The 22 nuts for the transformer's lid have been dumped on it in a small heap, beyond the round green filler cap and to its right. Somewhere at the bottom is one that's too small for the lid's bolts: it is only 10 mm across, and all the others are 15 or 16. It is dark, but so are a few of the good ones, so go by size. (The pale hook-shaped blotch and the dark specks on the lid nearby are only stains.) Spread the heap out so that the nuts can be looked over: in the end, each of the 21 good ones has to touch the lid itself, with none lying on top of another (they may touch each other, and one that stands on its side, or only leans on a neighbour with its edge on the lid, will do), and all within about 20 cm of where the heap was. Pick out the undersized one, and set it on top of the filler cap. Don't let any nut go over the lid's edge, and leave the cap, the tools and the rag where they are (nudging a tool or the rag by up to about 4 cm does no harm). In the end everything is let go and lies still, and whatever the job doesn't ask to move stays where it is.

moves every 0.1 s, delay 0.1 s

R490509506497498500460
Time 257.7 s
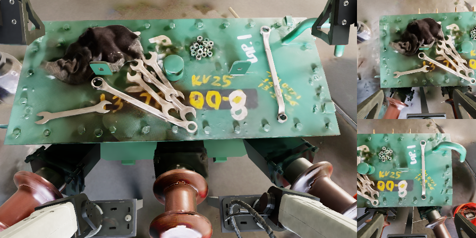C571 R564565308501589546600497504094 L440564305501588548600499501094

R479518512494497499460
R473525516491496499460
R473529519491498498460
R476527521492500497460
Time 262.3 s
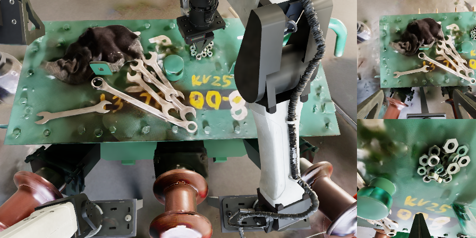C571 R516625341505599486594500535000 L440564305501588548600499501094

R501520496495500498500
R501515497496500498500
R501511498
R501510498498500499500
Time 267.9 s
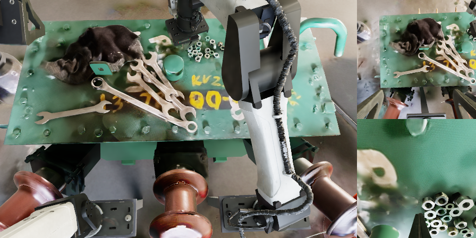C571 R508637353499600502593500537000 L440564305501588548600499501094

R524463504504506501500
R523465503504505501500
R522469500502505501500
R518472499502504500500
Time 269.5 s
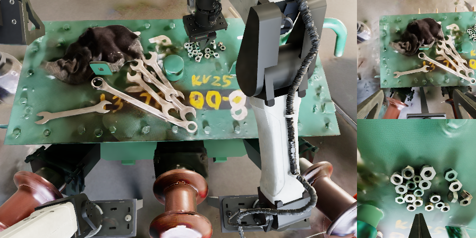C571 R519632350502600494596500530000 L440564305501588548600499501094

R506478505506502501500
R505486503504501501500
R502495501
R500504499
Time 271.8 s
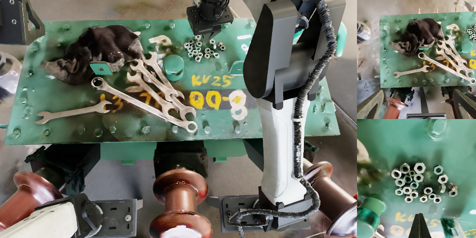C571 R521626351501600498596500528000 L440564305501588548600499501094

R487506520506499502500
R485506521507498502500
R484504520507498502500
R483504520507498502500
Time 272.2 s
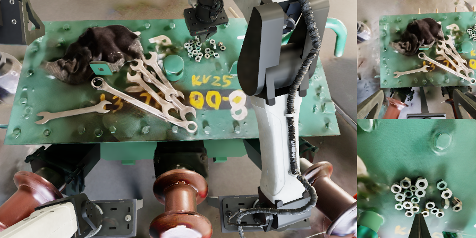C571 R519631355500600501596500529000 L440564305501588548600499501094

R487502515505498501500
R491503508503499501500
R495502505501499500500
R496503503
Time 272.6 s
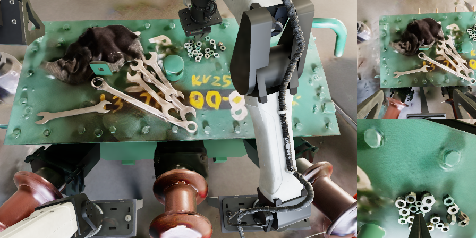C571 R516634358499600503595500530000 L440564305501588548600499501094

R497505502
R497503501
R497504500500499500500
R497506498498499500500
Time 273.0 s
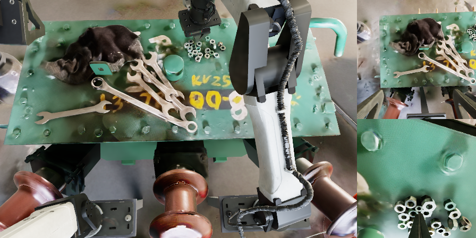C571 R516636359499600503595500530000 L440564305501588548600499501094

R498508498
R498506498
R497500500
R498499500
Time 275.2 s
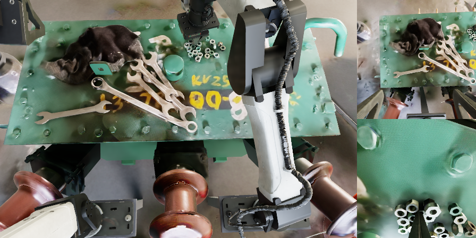C571 R515638359499600502595500531000 L440564305501588548600499501094

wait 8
R504499507502502500500
R508498513504503501500
R511499518506504501500
R514501520506505501500
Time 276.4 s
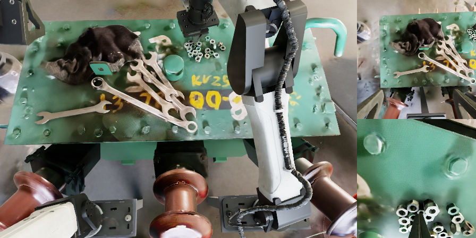C571 R515637360499600504595500531000 L440564305501588548600499501094

R517502523508505502500
R517501525509505502500
R512492521509504502500
R507483514508503502500
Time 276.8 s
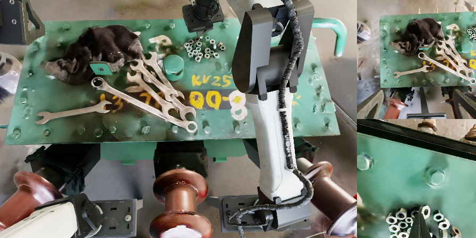C571 R518636366497599511596500527000 L440564305501588548600499501094

R503474510508502502500
R502465509509501502500
R502465508509501502500
R502466508509501502500
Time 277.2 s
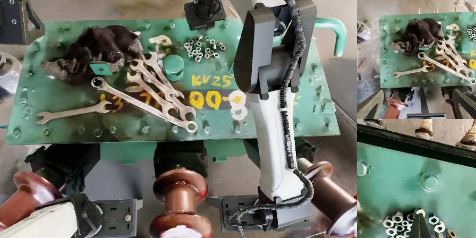C571 R519636367497599513596500526000 L440564305501588548600499501094

R502469508508501502500
R502475506507501501500
R503479506506501501500
R503480505506501501500
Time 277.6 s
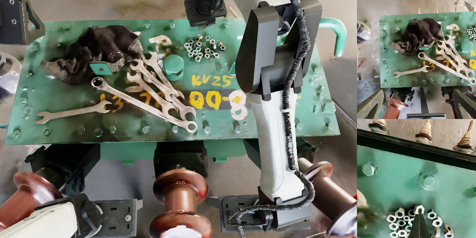C571 R519632368496599515596500526000 L440564305501588548600499501094

R503482505505501501500
R503487504503501501500
R503495503
R502502501
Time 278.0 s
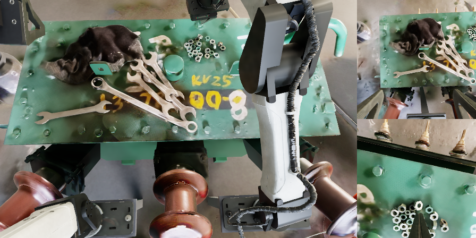C571 R519627369495598520597500526000 L440564305501588548600499501094

R500502501
R499502500
R499502500
R499502500
R499502500
R499502500
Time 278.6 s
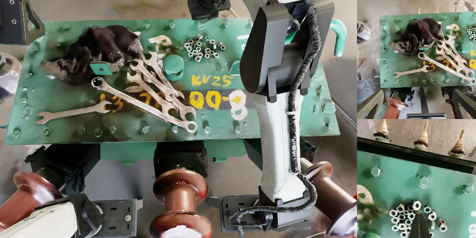C571 R520627369495598520597500525000 L440564305501588548600499501094

R500503499
R500505498
R500505498
R500505498
R496505498498507501521
R492505498498514504521
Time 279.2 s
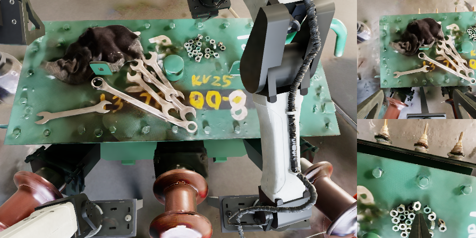C571 R519626370494598521597500525003 L440564305501588548600499501094

R489506498497520506516
R488509497496524507500
R484510497496525507500
R482513495495525508500
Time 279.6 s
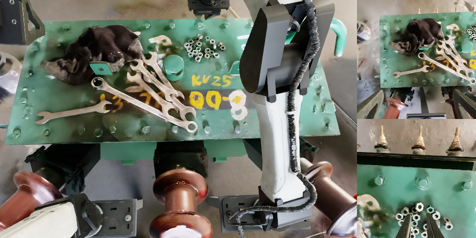C571 R519625371494597523600505508021 L440564305501588548600499501094

R481516494494525508500
R482517494494526508500
R485519494494522506500
R488520494494517504500
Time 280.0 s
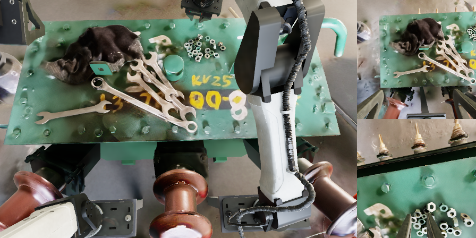C571 R515627370493597522598511484021 L440564305501588548600499501094

R490520495494512503500
R491519495495509502500
R492519494494508502500
R492518492494507502500
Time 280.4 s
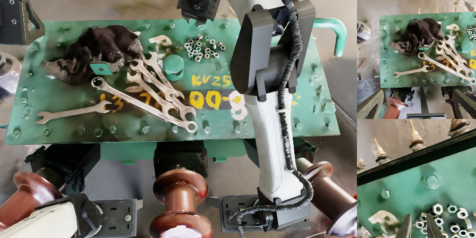C571 R513630370493598520595513472021 L440564305501588548600499501094

R492518492494506501500
R493516492495504501500
R493513492496503500500
R494511493496502500500
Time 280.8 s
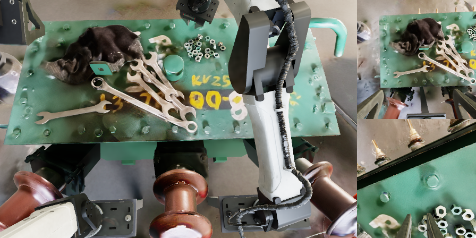C571 R513632370492598519593514467021 L440564305501588548600499501094

R494511492496501500500
R494511492496500500500
R495511492496500500500
R495511492496500500500
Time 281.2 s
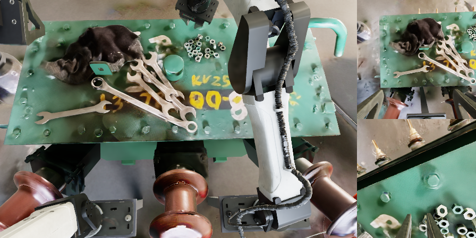C571 R512632370492598519593514466021 L440564305501588548600499501094

R497511493496500500500
R500509495497500500500
R502507496
R502504497
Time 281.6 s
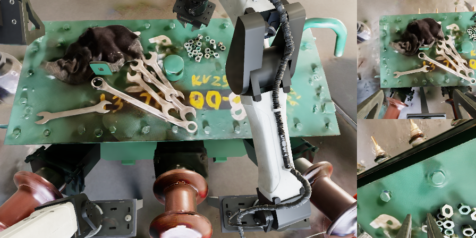C571 R511634369492598517593514466021 L440564305501588548600499501094

hold
R501497502
R501496502
R501497502
R501497502
R501497501
R500497501
R500497501
R500497501
R500497501
R500500500500500499500
R500503500
R501506500499500499500
R501507500
R501510499498500499500
R501513498497500499500
R501513498497500499500
R501512499
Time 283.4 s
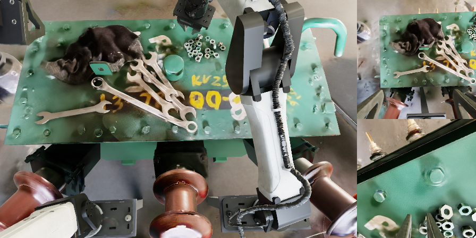C571 R511636368492599515593512466021 L440564305501588548600499501094

R500509500
R500506500
R500506500
R500505500
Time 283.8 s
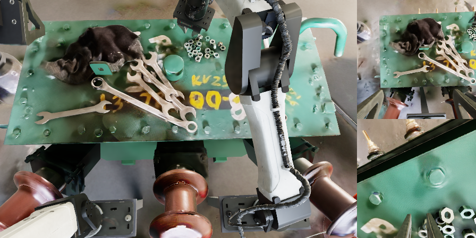C571 R511638368493599514593512466021 L440564305501588548600499501094

R500504500
R500502500
hold
hold
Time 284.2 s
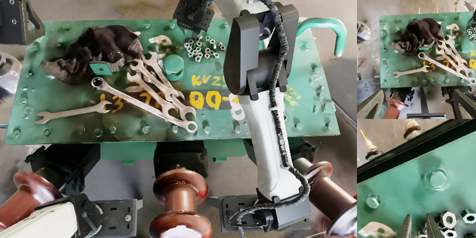C571 R511639368493599513593511466021 L440564305501588548600499501094

hold
hold
hold
hold
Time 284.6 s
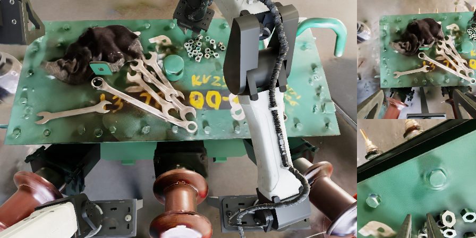C571 R511639368493599513593511466021 L440564305501588548600499501094

R504501498499500497500
R509501496499501495500
R513502494498501493500
R517503492497501490500
R518503491497501489500
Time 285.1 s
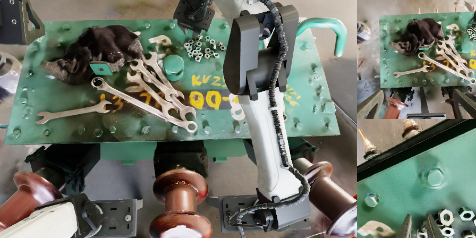C571 R512639367495599512593509465021 L440564305501588548600499501094

R518502491497501489500
R516502492497501491500
R513502491497501493500
R509502490496501495500
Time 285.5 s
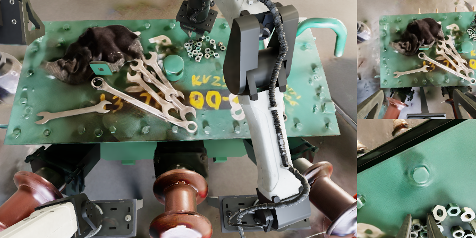C571 R515639365501600509593502465021 L440564305501588548600499501094

R505502489495501497500
R505502489495501498500
R503502489495501499500
R500502489495501501500
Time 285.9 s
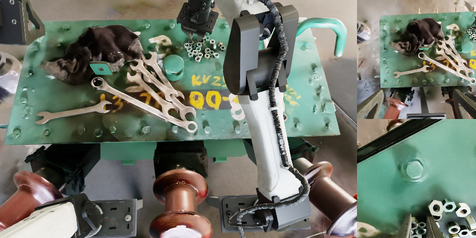C571 R516639363502600506594500465021 L440564305501588548600499501094

R499502489495500501500
R499502491496501501500
R500502492497501500500
R501502494
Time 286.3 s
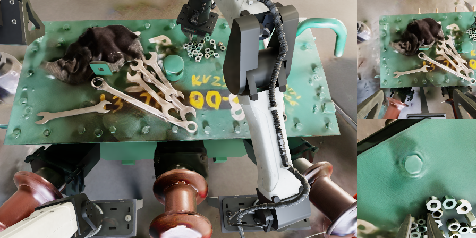C571 R515639362501600504594500465021 L440564305501588548600499501094

R502502494
R502502494
R501502494
R501501495
R501499497
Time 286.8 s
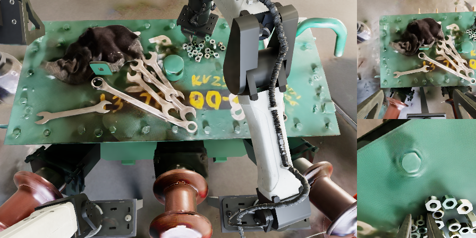C571 R515640361501600503593500464021 L440564305501588548600499501094

R501498498
R500498499
R500498499
R500498499
R500498499
R500498499
R501498499
R500498499
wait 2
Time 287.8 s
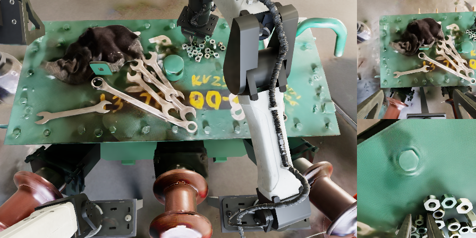C571 R516640360502600502593499464021 L440564305501588548600499501094

hold
R500499499500499500495
R500499499500499500495
R500498500500500500492
R500499502500500500493
R500498502501499500494
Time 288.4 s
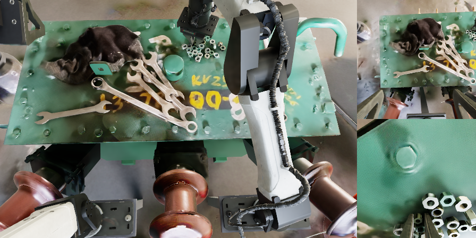C571 R516640359502600500593498464013 L440564305501588548600499501094

R499498505502499501495
R498498506502500501495
R499498506502500501495
R499499506502500501495
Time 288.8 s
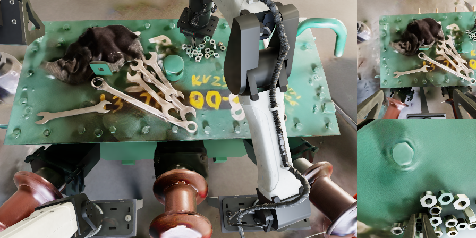C571 R516640359502600500593498464010 L440564305501588548600499501094

R499502504501500501506
R498490504503500501500
R497477507506500502500
R497465508509500503500
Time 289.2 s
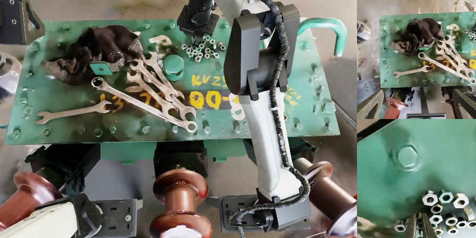C571 R516639360502600501593499464010 L440564305501588548600499501094

R498453509511500504500
R498455509511500503500
R498465507509500503500
R499480504505500502500
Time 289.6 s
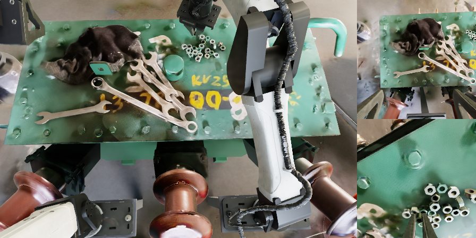C571 R515631361499600508593503464010 L440564305501588548600499501094

R500490503503500501500
R499492502
R499492502
R499492502
R500492502
R500493502
